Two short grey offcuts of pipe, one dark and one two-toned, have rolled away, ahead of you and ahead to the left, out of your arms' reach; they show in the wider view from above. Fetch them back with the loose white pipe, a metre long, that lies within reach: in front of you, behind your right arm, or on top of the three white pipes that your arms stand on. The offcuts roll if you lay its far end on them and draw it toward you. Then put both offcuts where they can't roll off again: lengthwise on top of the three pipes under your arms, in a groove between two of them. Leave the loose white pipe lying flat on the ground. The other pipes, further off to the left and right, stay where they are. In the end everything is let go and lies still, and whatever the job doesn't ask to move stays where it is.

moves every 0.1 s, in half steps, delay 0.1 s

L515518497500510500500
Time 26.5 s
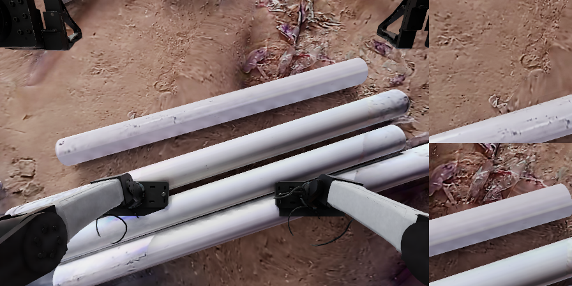C581 R577573308500587549600499501095 L433577311501589546600499499095

L528538495497522501500
L551562492497538501500
L565568495503550499500
L581580495505562498500
L591588499508570498500
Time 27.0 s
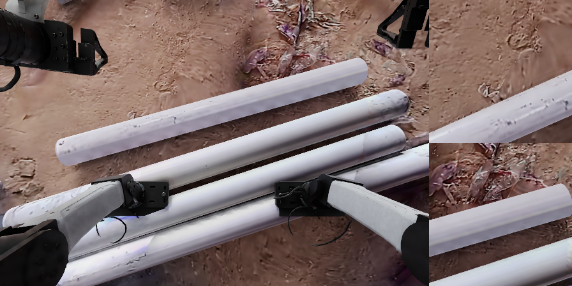C581 R577573308500587549600499501095 L440590307508592537598499482095

L596594501508576498500
L599596503508578498500
L598596505510580499500
L600596506511580497500
L598598505511578497500
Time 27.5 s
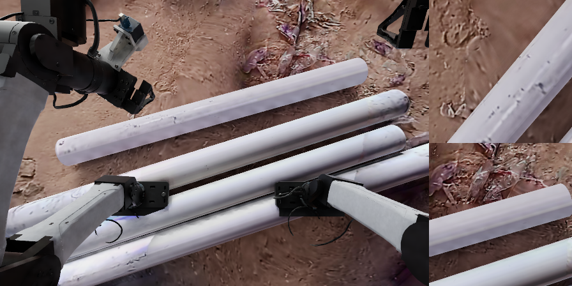C581 R577573308500587549600499501095 L458614302523594525579497439095

L600602506509578496500
L596596506509572496500
L588588506508568493500
L576568508508556493500
L567556508508548493500
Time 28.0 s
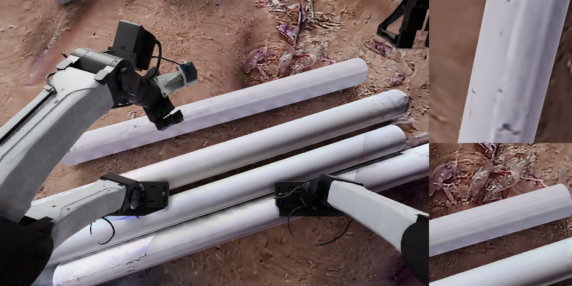C581 R577573308500587549600499501095 L473635299529595511547496412095

L546530508508532493500
L528512507507520492500
L516500504505510491500
L513498501501508494500
L512500495498506495500
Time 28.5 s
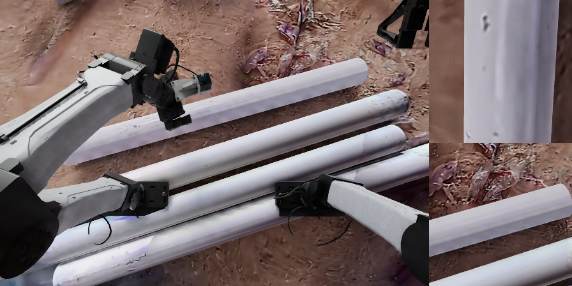C581 R577573308500587549600499501095 L480642301532594509529500404095

L510500494497504494500
L510500494497504494500
L510500494497504494500
L510500494497504494500
L508500493497504494500
L508500493497504494500
L509500492496504495500
L509500492496504495500
L508500493496504495500
L508500493496504495500
L508500493496504495500
L508500493496504495500
L508500493496504495500
L508500493496504495500
L508500493498502496500
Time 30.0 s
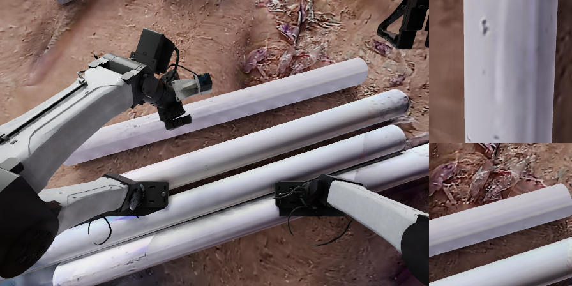C581 R577573308500587549600499501095 L481642301533594509528500404095

L506500494
L505500496
L505500496
L506500494
L506500494
L506512494
L506526494
L507546492
L508558493498504496500
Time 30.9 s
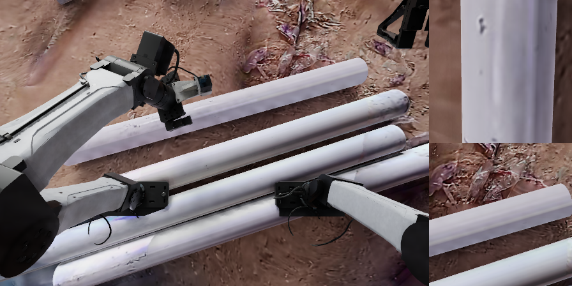C581 R577573308500587549600499501095 L481643301533594509528500404095

L509562496
L512558502501504494500
L513552505504502493500
L514548508504502493500
L514532508504502493500
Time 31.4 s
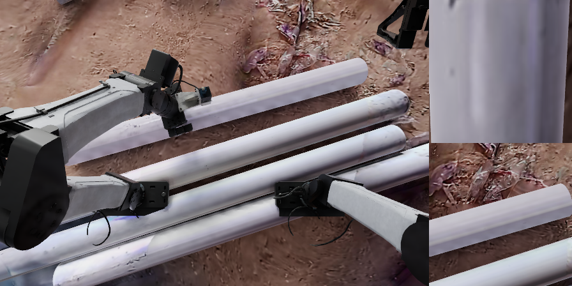C581 R577573308500587549600499501095 L480657298532595506528497404095

L514526508504502493500
L512522507504502493500
L511526501503502495500
L510524499
L510516499
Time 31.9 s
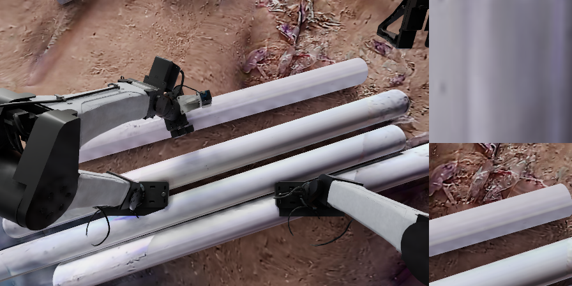C581 R577573308500587549600499501095 L480662299533594508528498404095

L509514500
L509516500
L506520497
L507520495
L507512495
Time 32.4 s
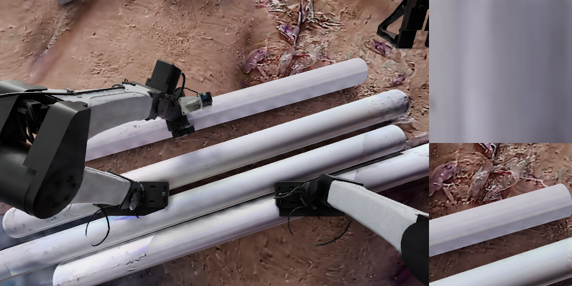C581 R577573308500587549600499501095 L481665300533594509527499404095

L506506497
L506504497
L506504494
L506504494
L506504494
L506504494
L506504494
L506502494
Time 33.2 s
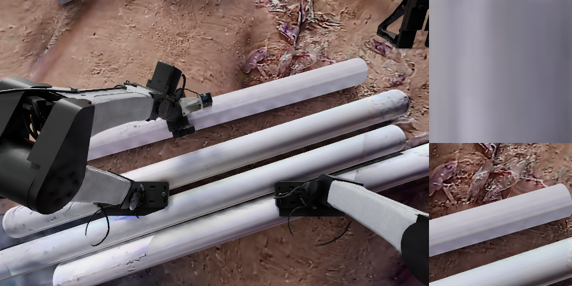C581 R577573308500587549600499501095 L481666300533594509527500404095

L503500495
L502500497
hold
hold
L499500497498500499460
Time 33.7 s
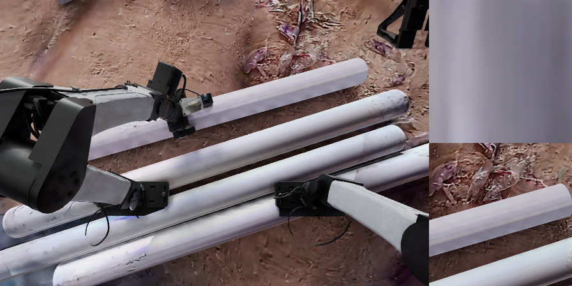C581 R577573308500587549600499501095 L482667300534594509527499404095

L499500497498500499460
L501500498498500499460
L501500498498500499460
L499500497498500499460
L501482498498500495490
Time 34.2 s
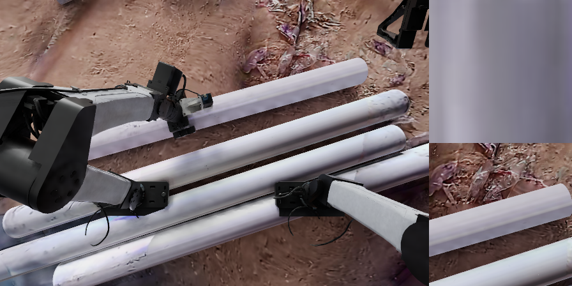C581 R577573308500587549600499501095 L482667299534594508527499404089

L501466498500500491490
L502440497502500485490
L505416498506502478490
L510404506509502475490
L521400519513504468490
L533416528516506468490
L541428533516508468490
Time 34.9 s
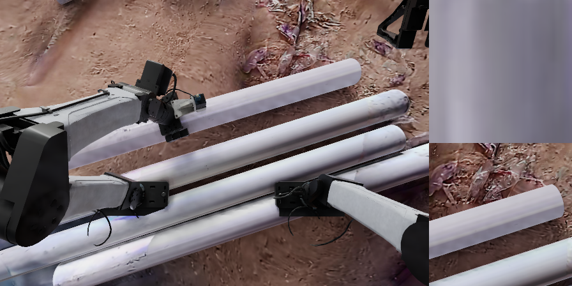C581 R577573308500587549600499501095 L477660295534594505530494405089

L545436535517508470490
L544440536519508471490
L545440539519508471490
L545440539519508471490
L545440539519508471490
L545440539519508471490
L545440539519508471490
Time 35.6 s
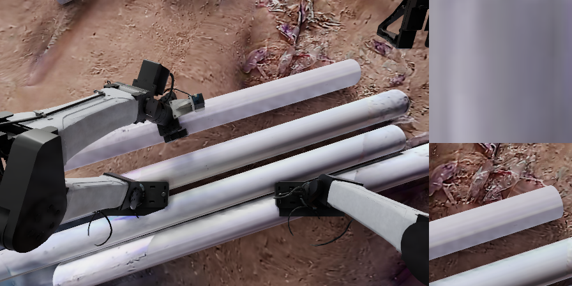C581 R577573308500587549600499501095 L477659294535594504530493405089

L543442538519506471490
L542448535517506475490
L536462525511504476490
L530476517506504481490
L525482512504502484490
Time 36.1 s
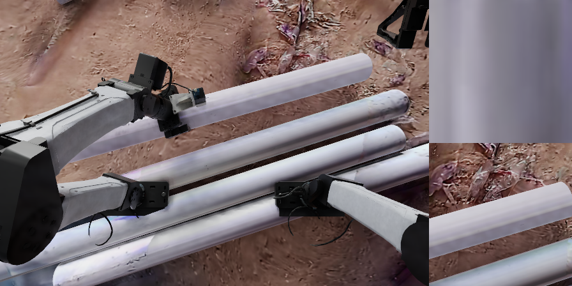C581 R577573308500587549600499501095 L479654297540591509527497404089

L524482514506502485490
L524482514504502484490
L525464521509500484490
L525446528512500484490
L525426528512500484490
L525410528512500484490
L524404527509498484490
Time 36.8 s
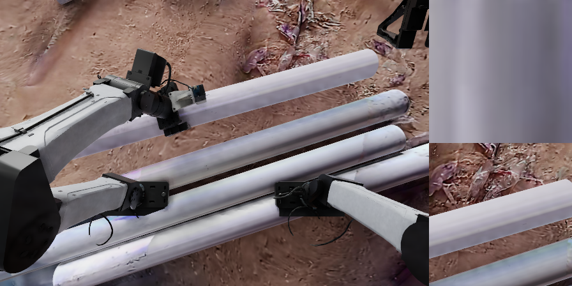C581 R577573308500587549600499501095 L480649299541591511527499404089

L520404525505496487490
L520416541502488488490
L522426558501480487490
L523444593503468486490
L525460627504456484490
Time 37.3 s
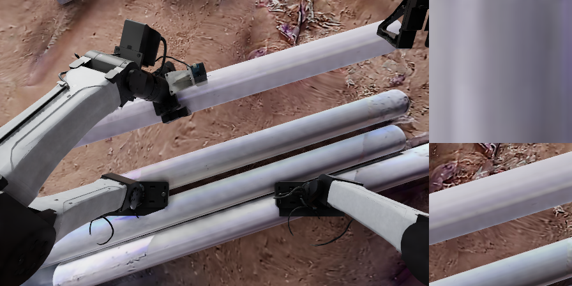C581 R577573308500587549600499501095 L481635304542589515529503404089

L524476656506446485490
L525480680513440485490
L524472697521436484490
L526462710528434484490
L526448713532432484490
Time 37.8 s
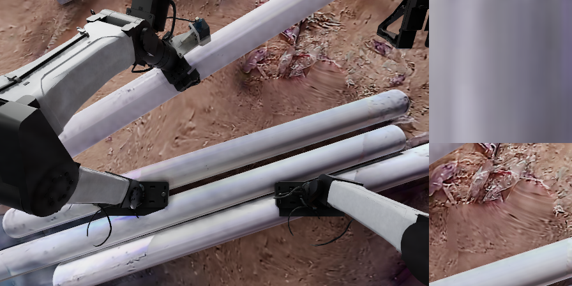C581 R577573308500587549600499501095 L485635329539589523555497417089

L525440715537430484490
L521434703536428486490
L517432693536426486490
L513428671534424489490
L509426650530424492490
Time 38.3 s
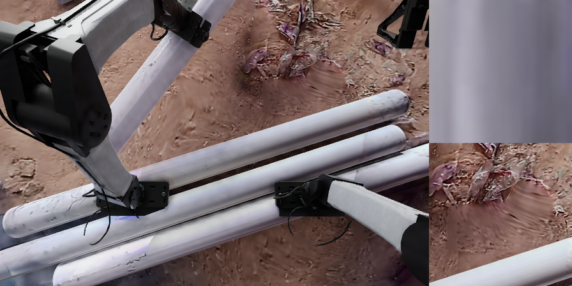C581 R577573308500587549600499501095 L488633359529587540582498443089

L500426613524424495490
L491426589520424497490
L479436562513428501490
L474444545509432505490
L470462533507444508490
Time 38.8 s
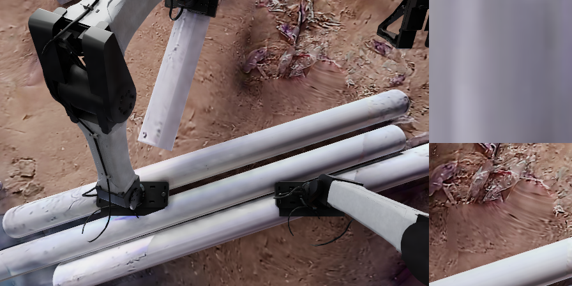C581 R577573308500587549600499501095 L491627370516588545597495475089

L469478526503452511490
L470494524504464514490
L475504527503474515490
L475514523499482518490
L477518519496486519490
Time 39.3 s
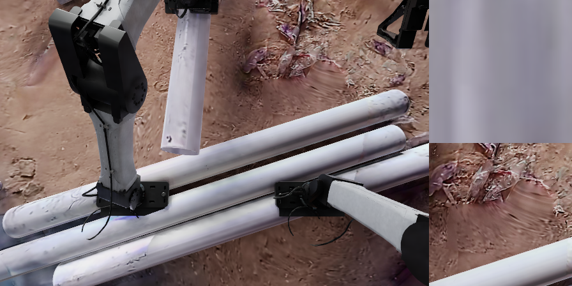C581 R577573308500587549600499501095 L489630368508594535600494493089

L477510519502488517490
L478500522505490515490
L476496521507490516490
L478498522510490515490
L479500520510490515490
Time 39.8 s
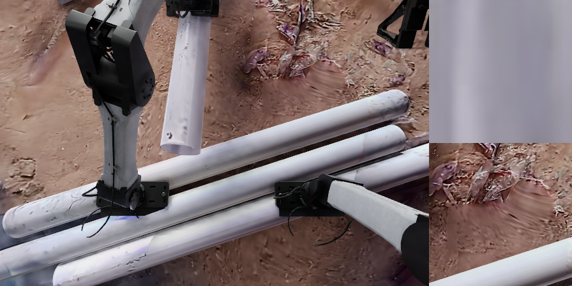C581 R577573308500587549600499501095 L489633367506596526600496494089

L479502520510490515490
L479500520510490515490
L479500520510490515490
L479500520510490515490
L477502519510490515490
L476512509508490518490
L474524497506490522490
L472530468505490524490
L470530432501492526490
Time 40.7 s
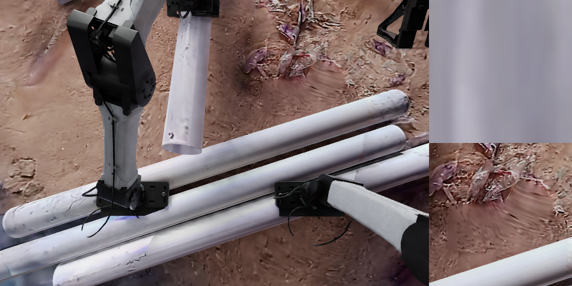C581 R577573308500587549600499501095 L489634367505596527600496494089

L467512387498492524490
L465500358496492523490
L465500347495492520490
L464504349498492520490
L464510353498492520490
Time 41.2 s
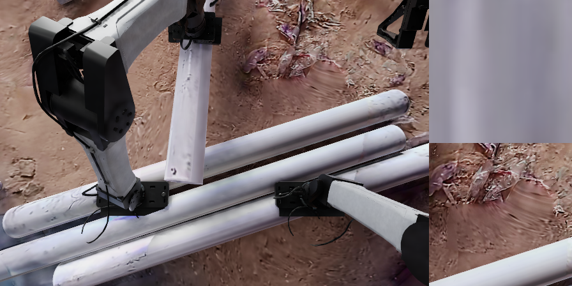C581 R577573308500587549600499501095 L489636350502595530600500493089

L463514355501492519490
L462512356501490519490
L462512356503490520490
L462510361503490520490
L460512364505490519490
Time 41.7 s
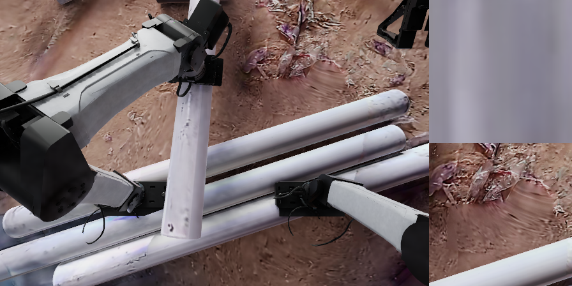C581 R577573308500587549600499501095 L489635321502595530600500492089

L458510368507490520490
L454508370509492521490
L452506374510492522490
L452506378515490522490
L450506382517490523490
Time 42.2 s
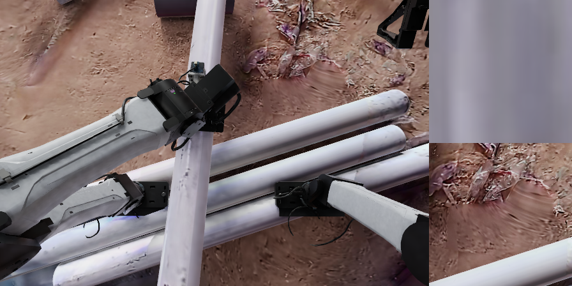C581 R577573308500587549600499501095 L490635290504595530599500490089

L449506388519490523490
L446502400522488522490
L444502408525488521490
L446488442533486519490
L447476472541486517490
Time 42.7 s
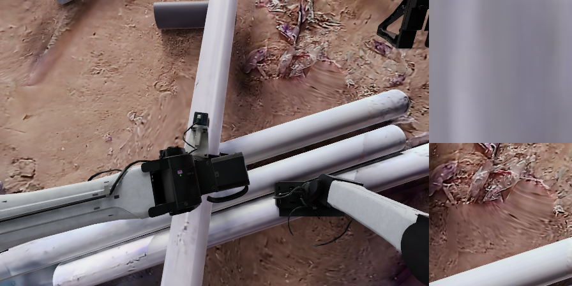C581 R577573308500587549600499501095 L491634262505595531599499486089

L450456522551484515490
L456436560562484512490
L461430609566484510490
L463430642570484510490
L463440633567488512490
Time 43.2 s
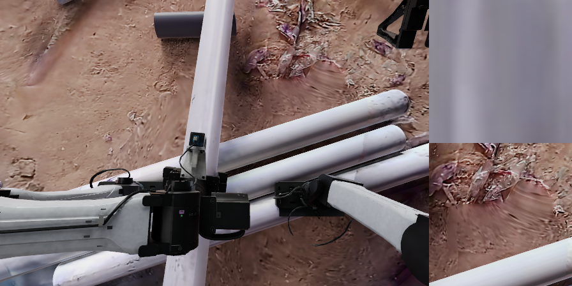C581 R577573308500587549600499501095 L490630255504594533599499490089

L467448610565494516490
L471454583559500517490
L475458569553504516490
L474460566551502515490
L476460567549500514490
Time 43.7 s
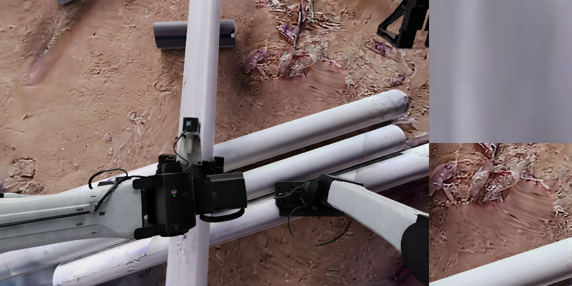C581 R577573308500587549600499501095 L488628262503592539600500494089

L474462566549500514490
L474462566549498514490
L474462566549498514490
L474462566549498514490
L476462567549498514490
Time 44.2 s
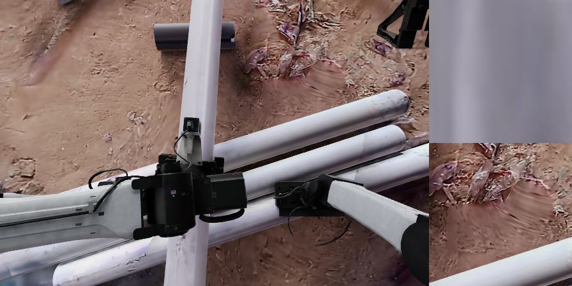C581 R577573308500587549600499501095 L488628262503592539600500493089

L472462613549494514490
L470460658548488513490
L469460696548486513490
L467460704545486514490
L477460699541494517490
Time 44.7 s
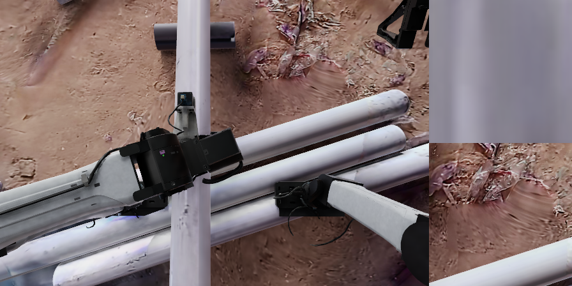C581 R577573308500587549600499501095 L486627279500591542600499502089

L490462696537500516490
L496462698536504514490
L497462700537502512490
L493462703539500513490
L491464706540498511490
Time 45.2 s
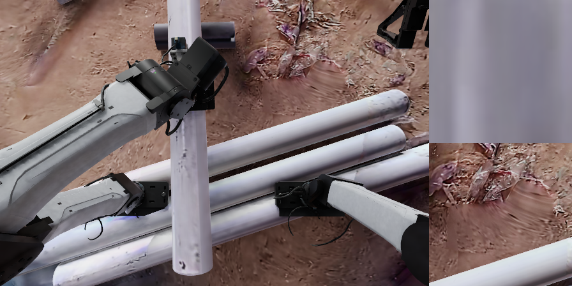C581 R577573308500587549600499501095 L483628305497591542600501505089

L485466708541496509490
L483470709542496508490
L479472702542494508490
L480474698542494508490
L481476671536494509490
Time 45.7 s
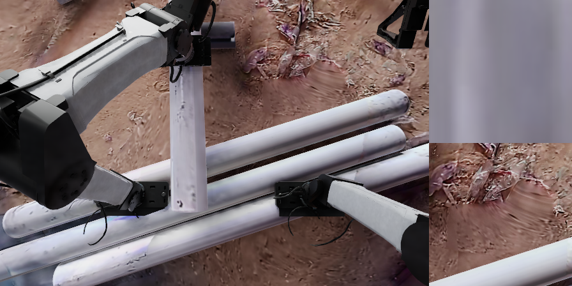C581 R577573308500587549600499501095 L481633338497590543600501504089

L482476649532496509490
L485476611525496509490
L486476582520496509490
L485480558515494511490
L482486543509492512490
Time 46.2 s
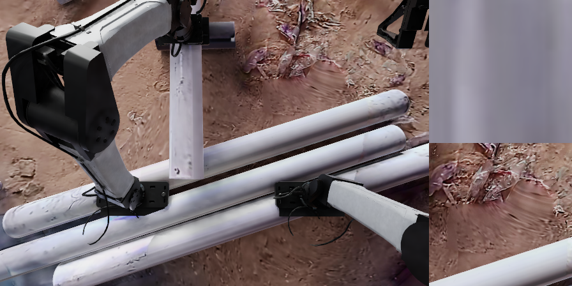C581 R577573308500587549600499501095 L481638353499591542600500501089

L480492539504492514490
L477496537501492514490
L472502530497492514490
L470506524494492515490
L470504520494492515490
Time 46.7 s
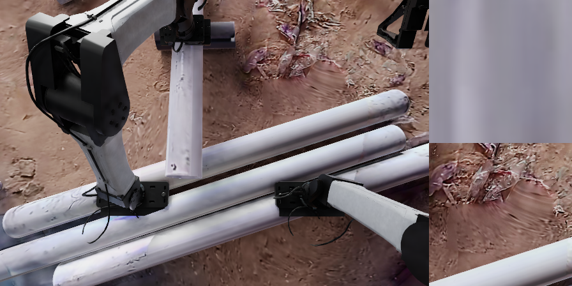C581 R577573308500587549600499501095 L482642353500595530600500500089

L470504517495494518490
L471504515499494518490
L470506508499494518490
L468508505502494517490
L468510505502494517490
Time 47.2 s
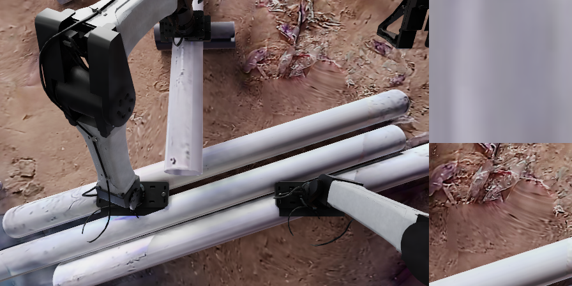C581 R577573308500587549600499501095 L482642355500596526600500501089

L468510505502494517490
L468510505502494517490
L468510505502494517490
L468510505502494517490
L460542482490494522490
L451574461479494525490
L457566475490494522490
L464554491501492519490
L466536495509492517490
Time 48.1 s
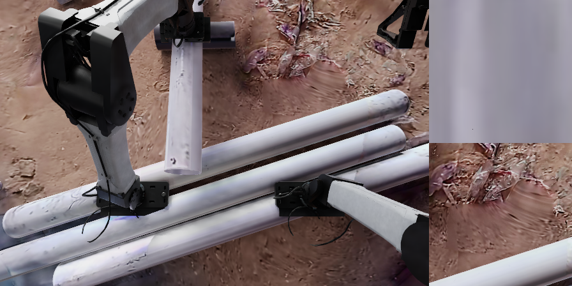C581 R577573308500587549600499501095 L481644356499596528600501500089

L470522492514492515490
L470518455510492515490
L471518426507492516490
L468512390502492517490
L467508368499492518490
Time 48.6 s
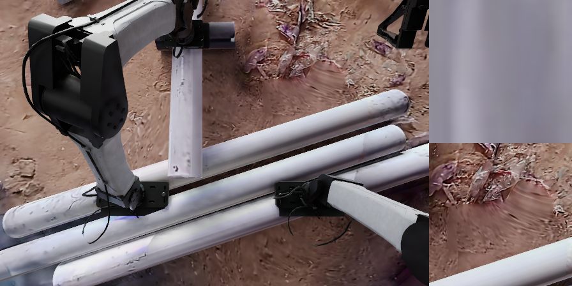C581 R577573308500587549600499501095 L481645352500593537600500500089

L468508350494494519490
L468506346492494518490
L469506349493494517490
L468504353493494517490
L467506364493492517490
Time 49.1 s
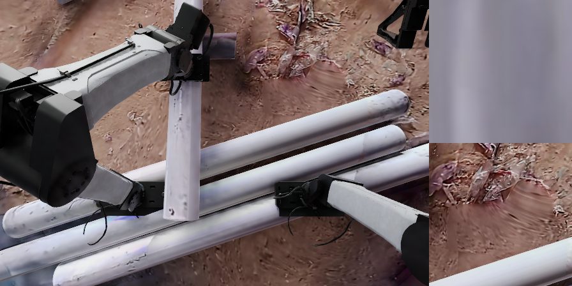C581 R577573308500587549600499501095 L481643326499593536600502498089

L467504380495492518490
L465502409497492517490
L463498431502492517490
L465486460510490515490
L471472479518490513490
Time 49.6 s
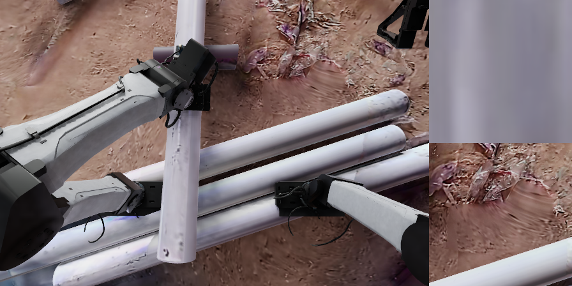C581 R577573308500587549600499501095 L481642308499595533600502497089

L473454499526490510490
L479438516537488507490
L481436529540488507490
L484436537544488507490
L479450541539488508490
